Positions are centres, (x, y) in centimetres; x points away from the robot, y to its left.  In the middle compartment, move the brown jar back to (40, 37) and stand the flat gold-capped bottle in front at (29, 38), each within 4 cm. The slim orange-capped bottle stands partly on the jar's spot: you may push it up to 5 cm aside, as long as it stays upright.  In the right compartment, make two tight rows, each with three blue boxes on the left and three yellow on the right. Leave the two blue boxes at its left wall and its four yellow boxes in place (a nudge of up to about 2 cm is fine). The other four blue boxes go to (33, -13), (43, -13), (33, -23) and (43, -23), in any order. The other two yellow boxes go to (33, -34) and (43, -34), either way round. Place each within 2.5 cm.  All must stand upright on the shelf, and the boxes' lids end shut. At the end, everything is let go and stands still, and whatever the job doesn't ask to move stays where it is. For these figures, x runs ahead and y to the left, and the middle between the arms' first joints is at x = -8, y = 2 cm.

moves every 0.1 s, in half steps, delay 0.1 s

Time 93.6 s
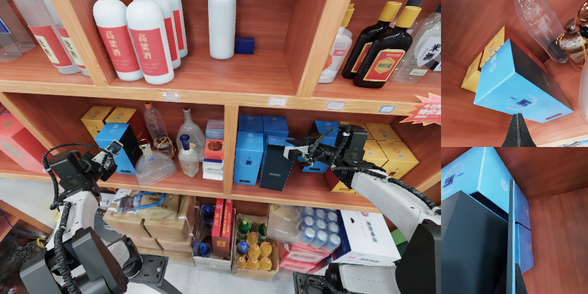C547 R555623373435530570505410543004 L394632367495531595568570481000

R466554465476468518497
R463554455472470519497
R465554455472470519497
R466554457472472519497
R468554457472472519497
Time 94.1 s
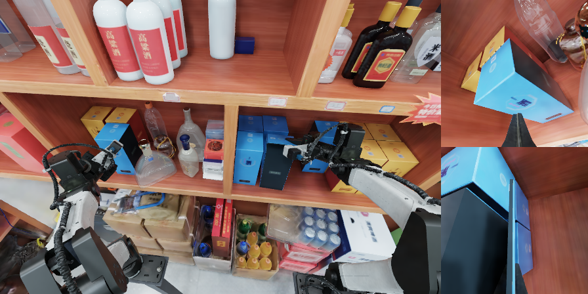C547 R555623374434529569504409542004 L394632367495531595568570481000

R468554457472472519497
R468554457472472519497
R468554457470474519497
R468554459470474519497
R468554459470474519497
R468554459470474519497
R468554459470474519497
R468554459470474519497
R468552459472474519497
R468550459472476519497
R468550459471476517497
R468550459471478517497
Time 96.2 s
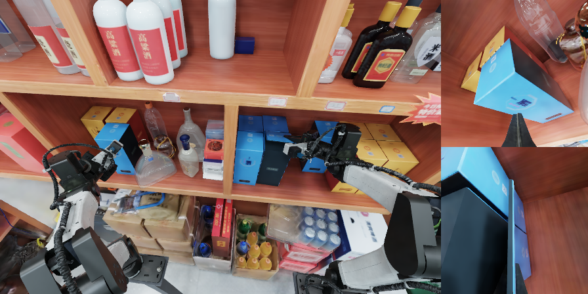C547 R554624378429519568510407536004 L394632367495531595568570481000

R444432465526472520497
R444450465514472519497
R447468467504472520497
R452486464493474513497
R460504464483476508497
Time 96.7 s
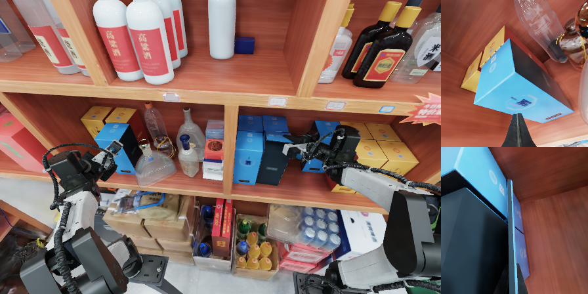C547 R554624378429517569511407534004 L394632367495531595568570481000

R466504463480476500497
R472506463477478494497
R474506462480478496497
R476508460486480499497
R476506460488482503497
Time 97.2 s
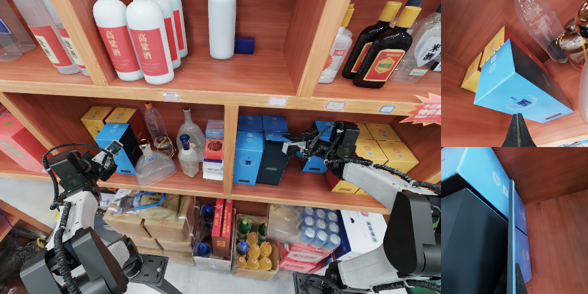C547 R553624379429524566506408540004 L394632367495531595568570481000

R478506462488482505497
R478506462488484505497
R478506462488484505497
R478506462488484505497
R480506462488484505497
R480506462488484505497
R480506462489484507497
R480506462489484507497
R478506462488482505497
R478506462488484505497
R480506462488484505497
R480506462489484507497
R480506462489484507497
R478506462489484507497
R478506462488484505497
R480506462488484505497
R480506462489484507497
R478506462489484507497
R478506462488484505497
R480506462488484505497
R480506462489484507497
R480506462489484507497
R487518471484490506497
R494532480480496504497
R492532481480496504515
R492530479480494504515
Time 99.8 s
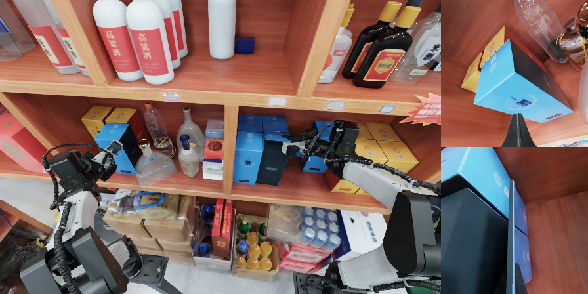C547 R553624379429524566506408539005 L394632367495531595568570481000

R492530479480494504512
R487538473478490506500
R485542469478490506500
R485542469478488506500
R491548465490488503500
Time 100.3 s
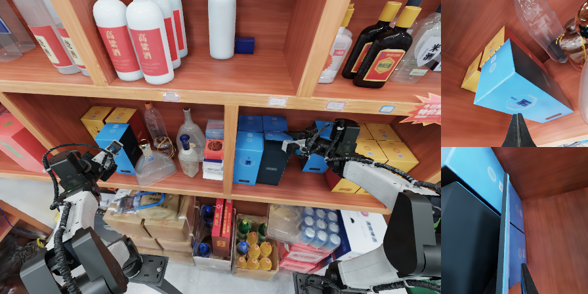C547 R554622380431524568505408538018 L394632367495531595568570481000

R494552458504488502500
R510550441502488502500
R523546423494488505500
R536530412489488507500
R531522405485484510500
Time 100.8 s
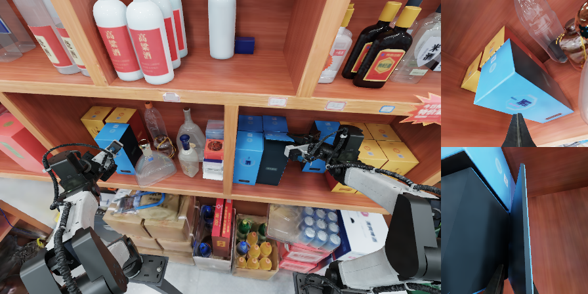C547 R560622377434518573503404527018 L394632367495531595568570481000

R513530410473492517500
R500540418460502524500
R485548431449516535492
R485552449442530542492
R487558465438542546493
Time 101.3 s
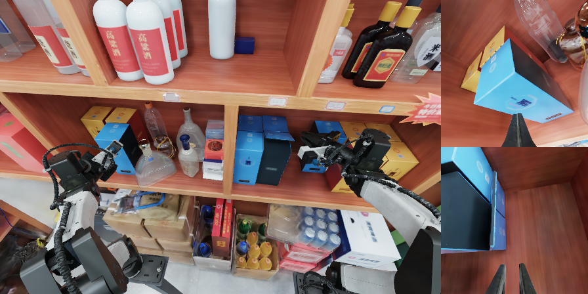C547 R565611369442510580512403521010 L394632367495531595568570481000

R485566473436546548500
R486574481438548546492
R485582489440548542494
R460598506445534532500
R438604520450522519500
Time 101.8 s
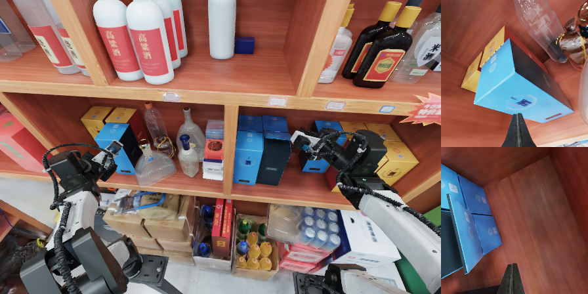C547 R559605368462509592539411525000 L394632367495531595568570481000

R445622517446512507500
R461638514441508498500
R488652497437504492500
R494662484433500488500
R492666475441496492500
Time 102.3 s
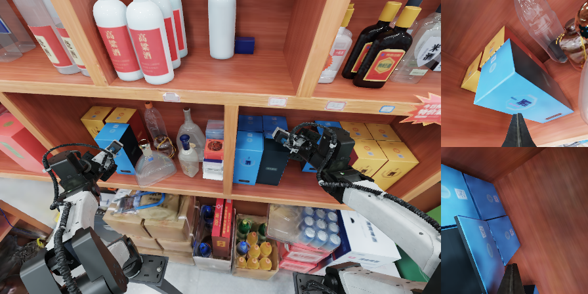C547 R553615374470524592542416536000 L394632367495531595568570481000

R487668469449492495500
R485668465457490496500
R484676463462490498500
R485646465466490499500
R482634464464490500500
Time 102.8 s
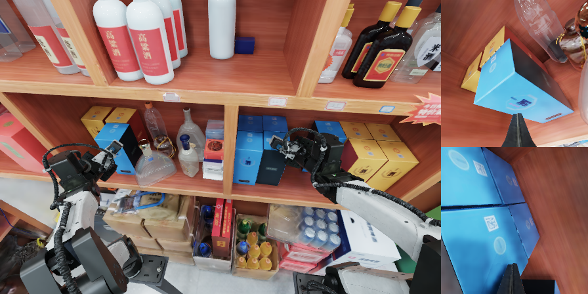C547 R554625375472528592541417537000 L394632367495531595568570481000

R483606453458488498500
R487578445456488498500
R502550438457490494500
R515520432461494490500
R556526440472506477500
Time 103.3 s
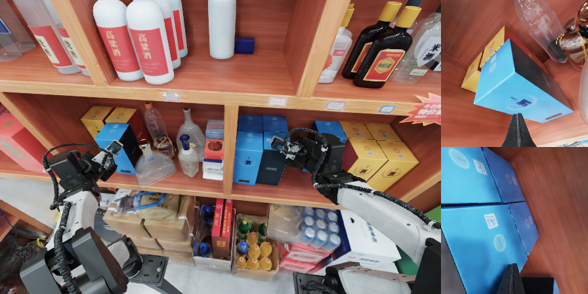C547 R555622372473531591540418540000 L394632367495531595568570481000

R596554452478518462500
R627594462477528450500
R633618465472530444500
R631618465472530444500
R630594469476532444500
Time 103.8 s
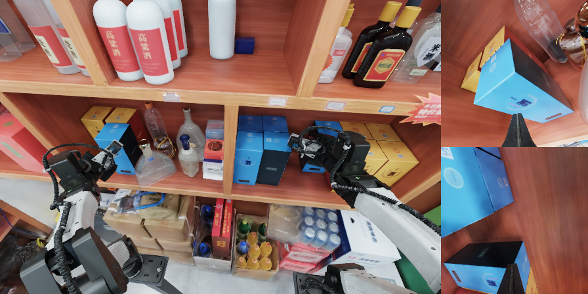C547 R579620370502531595524408530000 L394632367495531595568570481000

R618580478483528447500
R607580488485526451500
R570600499485516467500
R537618508484506481500
R508606503483496494500
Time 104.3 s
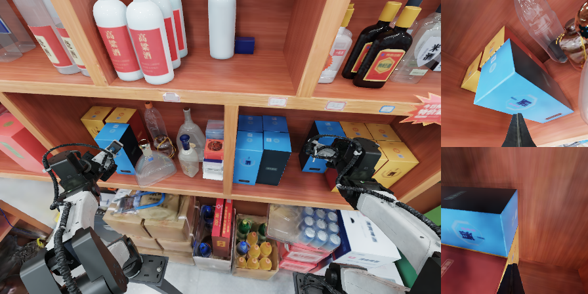C547 R599624371530524592503403524000 L394632367495531595568570481000

R497584492484494500500
R493566487484494502500
R490570483482492504500
R490578483478492504500
R488584481474492505500
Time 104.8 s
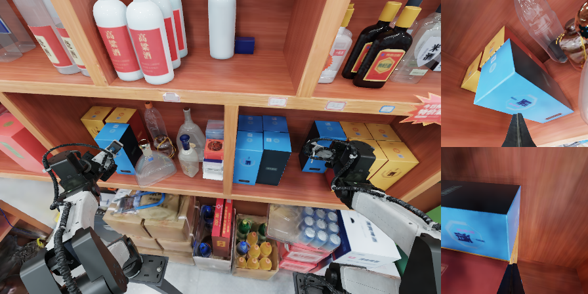C547 R600624373532519593501402520000 L394632367495531595568570481000

R488588481475492507500
R488588481473492507500
R488588481473492507500
R488588481473492507500
R488588481473492507500
R488588481473492507500
R488582481475492507500
R491566487478494506500
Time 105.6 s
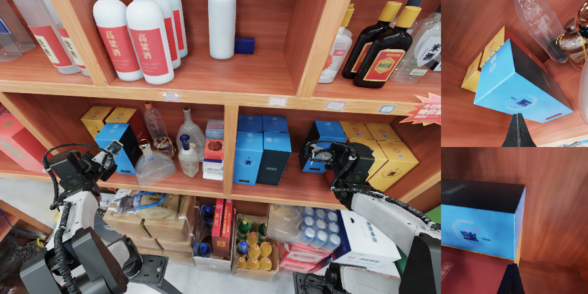C547 R600629371532523592501403524000 L394632367495531595568570481000

R489546493484494504500
R489532495488494503500
R489532495488494503500
R489532495488494503500
R489532495488494503500
R489532495488494503500
R490528497490494503500
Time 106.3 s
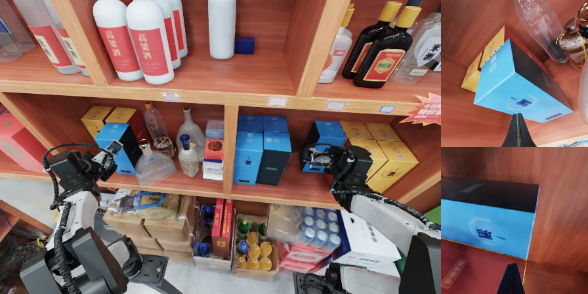C547 R600632370531527591501404528000 L394632367495531595568570481000

R492520499492494503500
R496512500
R498508500
R500506500
R500504500
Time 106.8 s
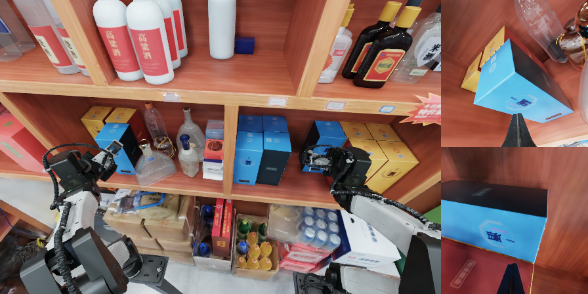C547 R599634370529530591502405530000 L394632367495531595568570481000

R500504500
R508500519
R518496538
R526488556
R527462568508500499500
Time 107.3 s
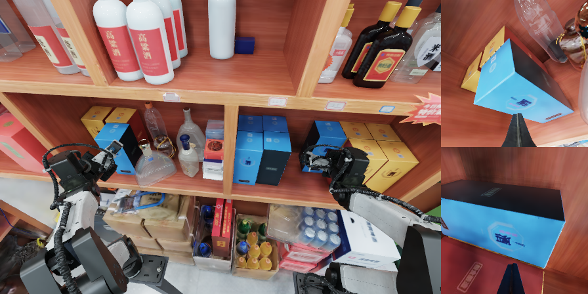C547 R601639373529535589503407536000 L394632367495531595568570481000

R518448565512500499500
R510452557512498497500
R504452546510498497500
R504448538510498497500
R503432532510498499500
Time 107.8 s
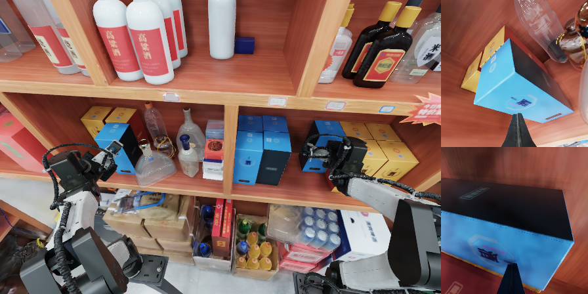C547 R604637380529535589503406535000 L394632367495531595568570481000

R503416530510500499500
R503400528512500499500
R503390526514500499500
R501394528514500499500
R501398528514500499500
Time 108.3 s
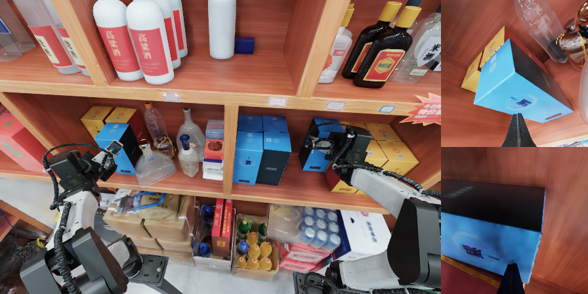C547 R604630384529538588504408538000 L394632367495531595568570481000

R501392532518500496500
R502382538522500496500
R502388536526500495500
R502394536530500495500
R500398516532500495500
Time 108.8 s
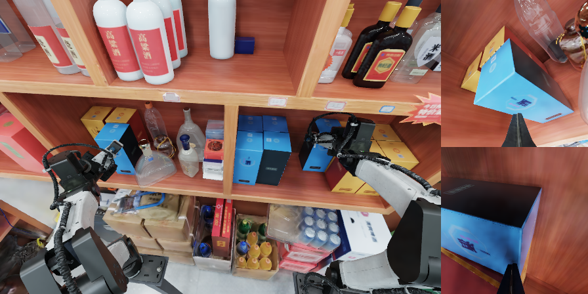C547 R604627384528544585505411545000 L394632367495531595568570481000

R498402500532500495500
R497402490532500495500
R494406482532500495514
R494422478526500495506
R496446478520500498500
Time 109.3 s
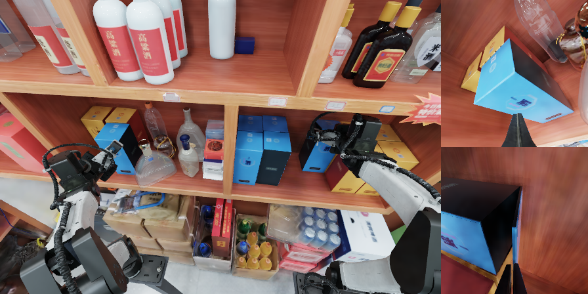C547 R604619382529537588503408538008 L394632367495531595568570481000

R496462482514500499500
R496466482514500499500
R496460484514500499500
R497460486514500499520
R497460488514500499520
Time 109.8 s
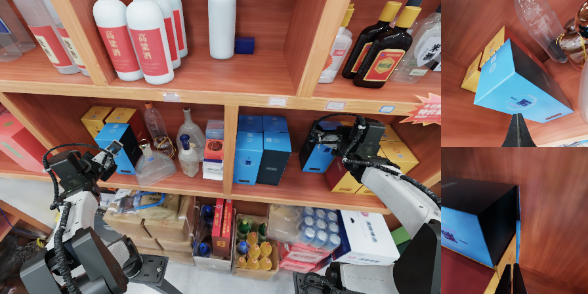C547 R603619379529537588503407537012 L394632367495531595568570481000

R499464490512500499531
R499466490512500499520
R499466490512500499530
R499468488510500499521
R499466492510500499511
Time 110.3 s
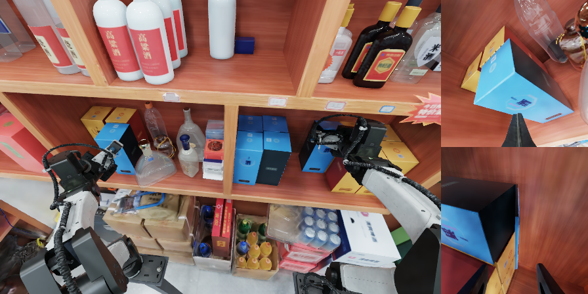C547 R603619378529536589503407537061 L394632367495531595568570481000

R499466494510500499500
R499468494510500499500
R499468494510500499500
R499468494510500499500
R499470494510500499500
R499468494510500499500
R499472494510500499500
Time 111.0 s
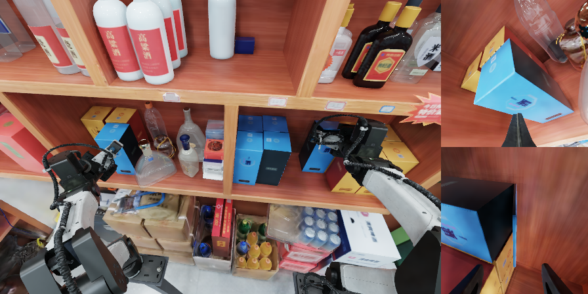C547 R603618377529535589503407536062 L394632367495531595568570481000

R500478496508500499500
R500480498506500499500
R500480498506500499500
R500480498508500499500
R500480498508500499500
R500480498506500499500
R500478498508500499500
R500478498508500499500
R500478498508500499500
R500478498508500499500
R500478498508500499500
R500480500506500499500
R500484500
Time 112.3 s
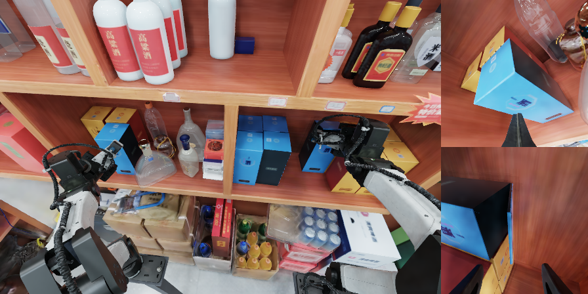C547 R603616377529534589503406535062 L394632367495531595568570481000

R500490502
R500490502
R500490502
R500490502
R506492520
R512492537502498502500
R514494557
R513494575498498502500
R510492581
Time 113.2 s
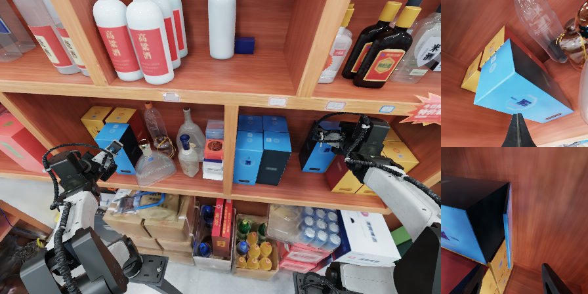C547 R604617381528536589504407536062 L394632367495531595568570481000

R510488577500498500500
R505492556
R504502544498500500485
R502512536498500502485
R501522530498500502472
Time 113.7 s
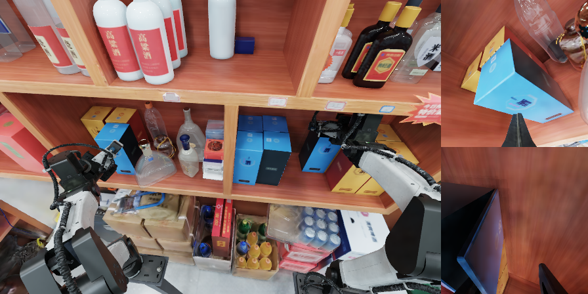C547 R606617390528536589504407536048 L394632367495531595568570481000

R500528522498500500480
R498520518500500500490
R497522514502500500481
R497532512500500500481
R497538510498500500490
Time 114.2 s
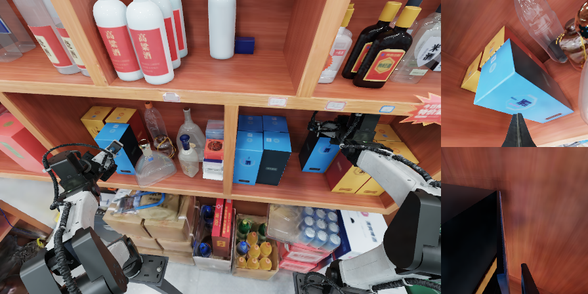C547 R606619391528536589504407536009 L394632367495531595568570481000

R497536510
R497532510498500502492
R497530510496500500492
R497514514
R499512514
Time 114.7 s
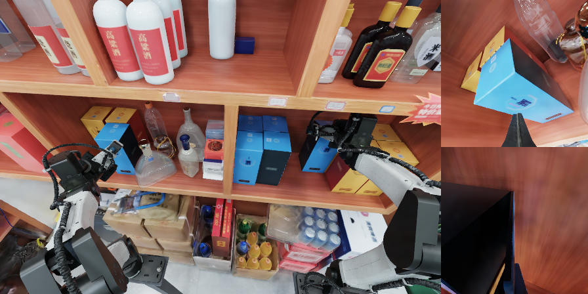C547 R606622390528537589504407537004 L394632367495531595568570481000

R499512514
R497510512
R497510508
R497510508
R497510508
R497510508
R497510508
R497510508
R499510508
R501510508
R503508508
R503508508
R503508506
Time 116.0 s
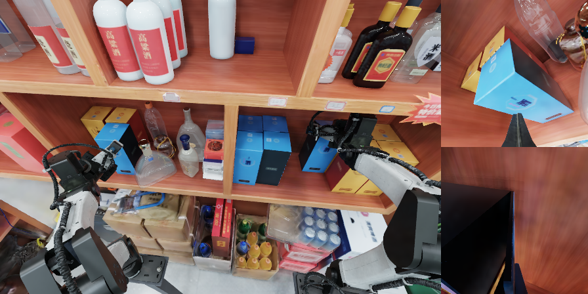C547 R606622391528536589504407537004 L394632367495531595568570481000

R502508504
R502508504
R502508504
R502508504
R500508504
R500508504
R500508502
R500508500
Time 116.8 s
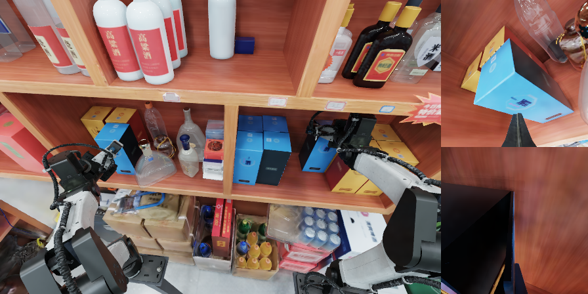C547 R606622391528536589503407536004 L394632367495531595568570481000

R500508500
R500508500
R500508500
R500506500
R500506500
R500506500
R500508500
R497474506510498501497
R491440511522496500497
R464412518533492505497
R436384524543486512497
R418384526544486514497
R406386527544484518497
R402386526542484520497
R408384523543486524497
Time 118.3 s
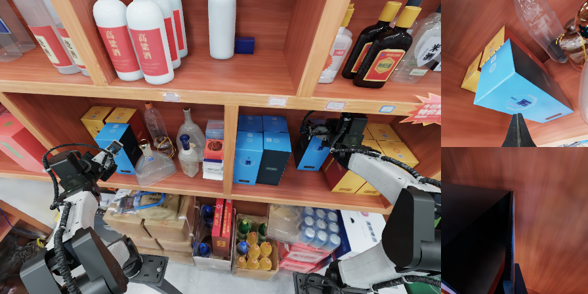C547 R597622393525535590503407536004 L394632367495531595568570481000

R412384523543490526497
R416384522543494528497
R414384522541494532497
R410382523542494534497
R408382523542494536497
